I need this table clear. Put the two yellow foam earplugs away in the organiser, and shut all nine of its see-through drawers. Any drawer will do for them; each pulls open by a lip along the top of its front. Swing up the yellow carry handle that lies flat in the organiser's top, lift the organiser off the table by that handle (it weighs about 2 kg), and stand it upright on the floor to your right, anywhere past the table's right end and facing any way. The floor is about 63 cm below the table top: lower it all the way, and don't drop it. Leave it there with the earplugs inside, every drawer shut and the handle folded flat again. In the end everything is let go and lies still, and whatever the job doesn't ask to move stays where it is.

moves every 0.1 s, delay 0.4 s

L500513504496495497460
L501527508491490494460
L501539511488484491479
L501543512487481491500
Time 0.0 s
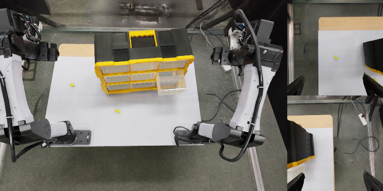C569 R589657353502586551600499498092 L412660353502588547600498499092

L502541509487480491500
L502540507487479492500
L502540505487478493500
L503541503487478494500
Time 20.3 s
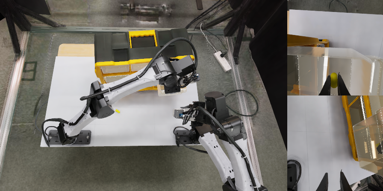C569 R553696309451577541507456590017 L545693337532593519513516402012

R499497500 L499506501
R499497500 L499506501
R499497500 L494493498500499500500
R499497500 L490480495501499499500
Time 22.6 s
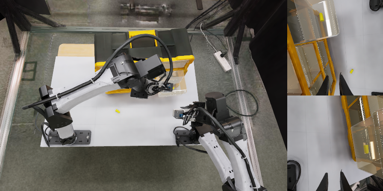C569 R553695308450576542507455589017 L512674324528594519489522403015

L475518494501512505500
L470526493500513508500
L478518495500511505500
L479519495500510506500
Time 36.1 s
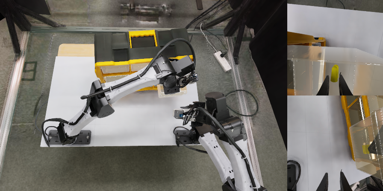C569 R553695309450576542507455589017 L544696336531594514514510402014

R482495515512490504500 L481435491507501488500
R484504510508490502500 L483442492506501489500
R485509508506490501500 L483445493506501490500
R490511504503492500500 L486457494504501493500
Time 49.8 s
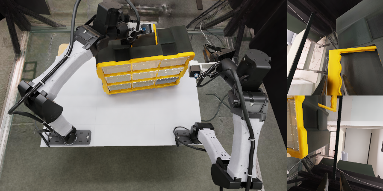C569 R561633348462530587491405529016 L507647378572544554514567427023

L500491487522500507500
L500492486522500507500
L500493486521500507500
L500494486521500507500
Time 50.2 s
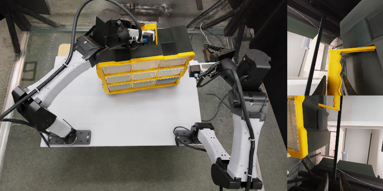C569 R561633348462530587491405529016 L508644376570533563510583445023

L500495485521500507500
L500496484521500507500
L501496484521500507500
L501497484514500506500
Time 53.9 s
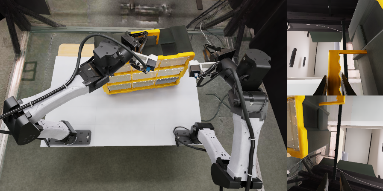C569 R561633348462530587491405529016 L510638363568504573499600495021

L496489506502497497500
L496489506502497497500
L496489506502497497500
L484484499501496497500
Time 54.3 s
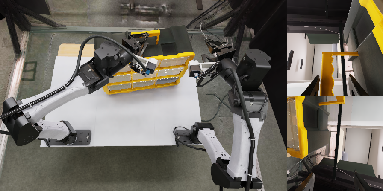C569 R561633348462530587491405529060 L511641362570508571497600492044

L471478492501496497500
L464475488501495496500
R485501501500501500500 L458470500500492494500
R471501503500502500500 L455467513499489492500
R463501505500505501500 L450468522498486491500
R483502508499510502500 L463466518501489491500
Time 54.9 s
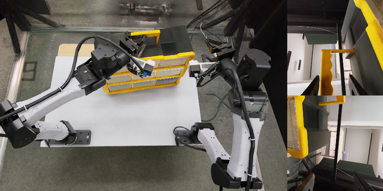C569 R561633348462530587491405529060 L509642359570511571495599490045

R486505511499514502500 L462460515502489490500
R480503510500513502500 L457458516501487490500
R469503508500511502500 L449453517501485488500
R484504509499512501500 L460452512504488488500
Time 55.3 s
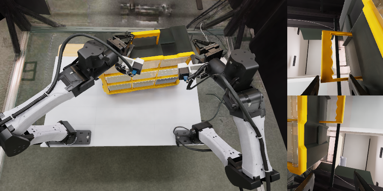C569 R550632347456530585488404527060 L498641359566516573495598483045

R484500509500512502500 L460453509504489488500
R477494507502511503500 L456458509502488489500
R467491505503509505500 L448457511501486489500
R480493504502509504500 L461456507504489490500
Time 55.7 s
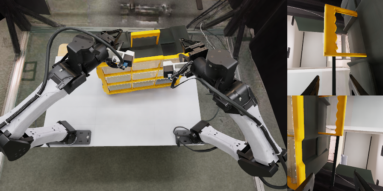C569 R540634348460531586488405528060 L487640363559520578499597475045

R481495505502510504500 L461455503505488489500
R475492505502509505500 L456459501503487490500
R465494507502509505500 L446458501502485489500
R476496506501507504500 L459457501505488490500
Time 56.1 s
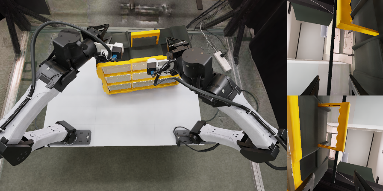C569 R528636351467534588487406531060 L474636365551522583508595469045

R482498512502506504500 L461458496505488490500
R484497519502504505500 L458462494503487490500
R479500525502503505500 L449461493503484489500
R483506527500501503500 L448457488504483488500
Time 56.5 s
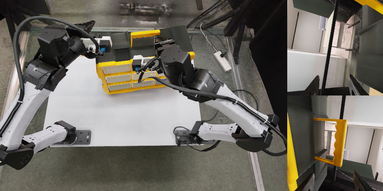C569 R518637353472533590488406531060 L463634366544525586517592465045

R487507525 L449459484504483488500
R490503521 L452460483504484488500
R489501521501498502500 L454462480504483488500
R489503521 L458464478504484488500
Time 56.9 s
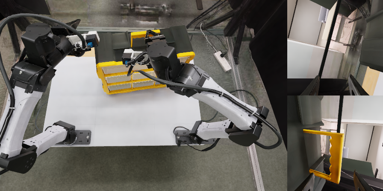C569 R512638360476531592492405530060 L451631364536528589527588461045

R490504519 L463466479505485490500
R492502512 L472467485507489492500
R493498506501497502500 L477470486507490494500
R494495502501498503500 L479474486506490495500
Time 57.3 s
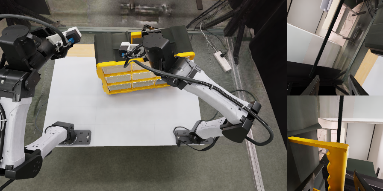C569 R510640368477532592493405531060 L438628358525531592542582461045

R495495501501498502500 L480473486506490496500
R496496500 L481471487507490496500
R496497500 L482472489507491497500
R496497500 L483474490507492498500
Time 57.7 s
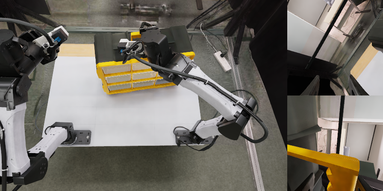C569 R508642372477532592492405531060 L431626353519532593552577463045

R496497500 L484474491507492499500
R496497500 L485474490507492499500
R497497501 L485474490508492499500
R496497500 L486474492508493500500
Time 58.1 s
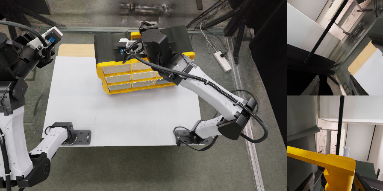C569 R508642372476532592493405531060 L428626350515533593558574464045

R497497501 L488475494508494500500
R497498501 L490476496508495501500
R497498500 L491477497508495501500
R497498500 L491477497507495502500
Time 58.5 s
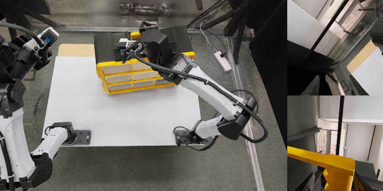C569 R508642372476532592493405531060 L426625347513534593561571466045

R497498501 L490478497507495502500
R497498501 L490477497508495502500
R498498501 L490476497508495502500
R498497500 L490477498508495502500
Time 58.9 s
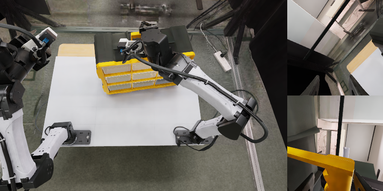C569 R508642372476532592493405531060 L425625347513533593562571466045

R498497500 L490477498508494502500
R498497500 L490477497508494502500
R498497500 L490477498508494502500
R498497500 L489478498508494503500
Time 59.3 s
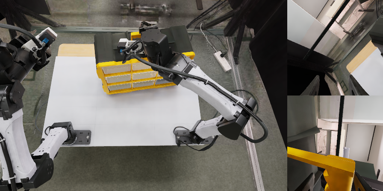C569 R508642372476532592492405531060 L426625347513534593562570466045

R498498500 L489478498508494503500
R498499500 L489478498508494503500
L489478499507494503500
R500500500 L500500500500500500500
L500500500500500500500
hold
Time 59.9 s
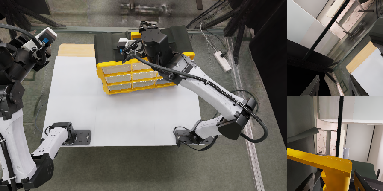C569 R507641372475531592493405531060 L426625346513533593562570466045

L497497501
L497497501
R500500500500500500460 L497497501
R501500500500500500460 L497497501
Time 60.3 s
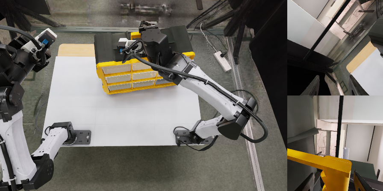C569 R507641372475531592493405531060 L426624346513533593562571466045

R501500500500500500462 L497497501
R501501500500500499479 L497497501
R501501500500500500480 L497497501
R501501500500500499481 L497497501
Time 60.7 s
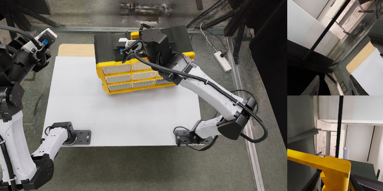C569 R507641372475531592493405530030 L426624346513533593562570466045

L497497501
R501498500501501501490 L497497501
R501495500 L497497501
R505471497507501508490 L498498501
R509447495512502514490 L498498501
R515424491517503520490 L498498501
R515426491517503520490 L498498501
R516427491516503519490 L498498501
R518428489515503519490 L498498501
R520428489515504519490 L498498501
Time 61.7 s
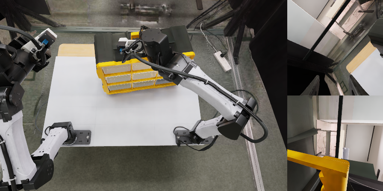C569 R507641372474531592494405530020 L426624346513533593562570466045

R521427489515504519490
R521427489515504519490
R521427489515504519490
R521427489515504519490
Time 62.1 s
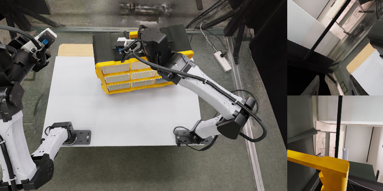C569 R506641373473530592494405529020 L426624346513533594562571467045

R521427489515504519490
R521429489515504519490
R521432489514504518490
R528414484518505522490
R529419483516504520490
R529422483515504518490
R528425482514503517490
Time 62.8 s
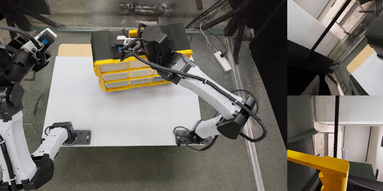C569 R505638373472526592497404526020 L426624346513532594562571467045

R528428481513503516490
R528428481513503516490
R527427481513503516490
R527428481513502516490
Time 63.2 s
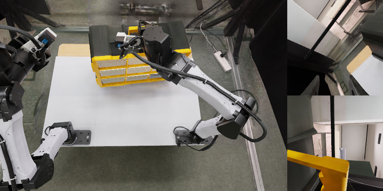C569 R505636374472522594501403523020 L426624346513533594562571467045

R527428481513502516490
R526428481513502517490
R526428481513502517490
R526428481513502517490
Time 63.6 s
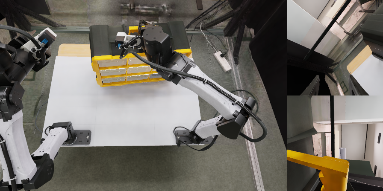C569 R505636374473522594501403523020 L426624346513533594562571467045

R526428481513502517490
R526428481513502517490
R500500500500500500490
R500500500500500500490
R496510502
R495513502497499497490
R495512502498499497490
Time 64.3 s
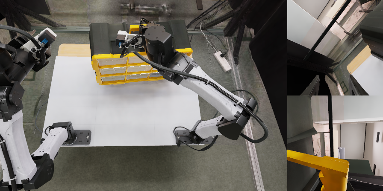C569 R507631373473519595504402521020 L426624346513532594562571467045

R495511502498499498490
R495511502498499498490
R495511502498499498490
R495511502
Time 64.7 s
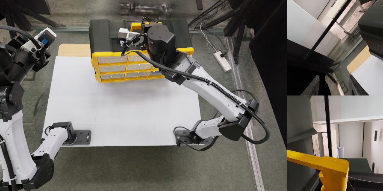C569 R508630373474517595505402519020 L426624346513532594562571467045

R506508511497500498490
R518505520496502497490
R528502528496503496490
R524498525497503496490
R524495525498503497490
R523495525498501497490
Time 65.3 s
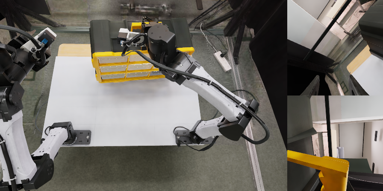C569 R509630374474518595505402520020 L426624346513532594562571467045

R522498527497499498490
R512504523496497498490
R512509523495497496490
R514513524493497496490
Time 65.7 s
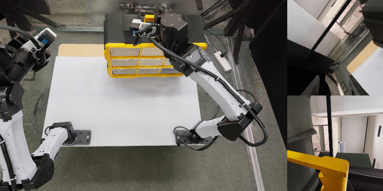C569 R522628381483521596503403522020 L426624346513532594562571467045

R518514528492497496490
R512514524494497496490
R515512523495498496490
R519511523494498496490
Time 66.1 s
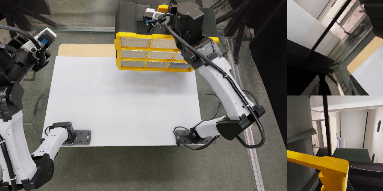C569 R532623386487521597505402521020 L426624346513532594562571467045

R524511524494498497490
R516513521495497497490
R518516521494498496490
R520519521493499496490
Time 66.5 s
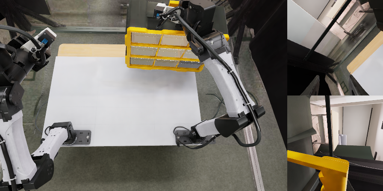C569 R542624391492525597503403525020 L426624346513532594562571467045

R525520522492499497490
R518520520492498497490
R520520519492499497490
R523521518492499497490
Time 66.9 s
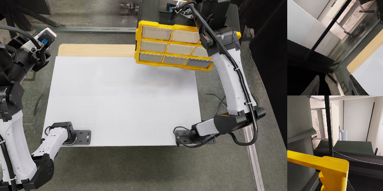C569 R555622395498526596504404526020 L426624346513532594562571467045

R528522518492500497490
R521522517493499497490
R523522516493499498490
R526521515493500498490
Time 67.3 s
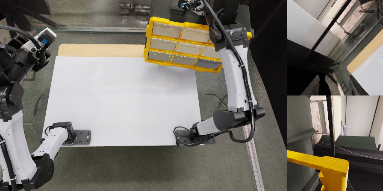C569 R566622398505529595505404529020 L426624346513532594562571467045

R531521515493501499490
R522521515494500499490
R524521514494500499490
R527521513493500499490
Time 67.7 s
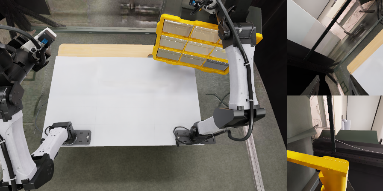C569 R578622399512530595506405530020 L426624346513532594562571467045

R533521512494501500490
R525521512494500500490
R526521510494501500490
R528521510494501500490
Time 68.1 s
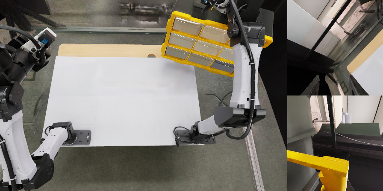C569 R590622399520531593508405530020 L426624346513532594562571467045

R534521509494502501490
R527521510494500501490
R528520508494501501490
R529520506494501501490
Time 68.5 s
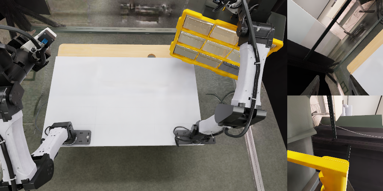C569 R602622397528531591511405529020 L426624346513532594562571467045

R533520504495502501490
R526521506494500501490
R528522504494501501490
R530521503494501502490
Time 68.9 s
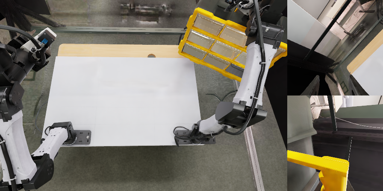C569 R613622396535531588513405528020 L426624346513532594562571467045

R535521501495502502490
R527521504495500502490
R528522502495501502490
R529522500495501502490
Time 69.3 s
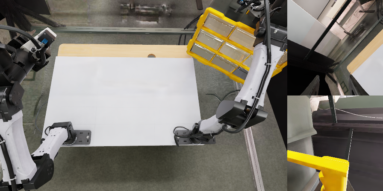C569 R626622391544531584516405527020 L426624346513532594562571467045

R534523498495502503490
R527523502495500503490
R529525500495500503490
R531526498495501503490
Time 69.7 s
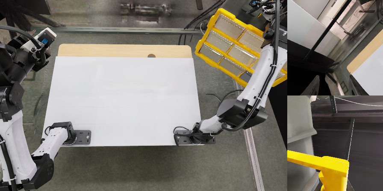C569 R637623386552531580518405525020 L426624346513532594562571467045

R535527495496502503490
R527528500495500503490
R528534498494500504490
R529541496493501505490
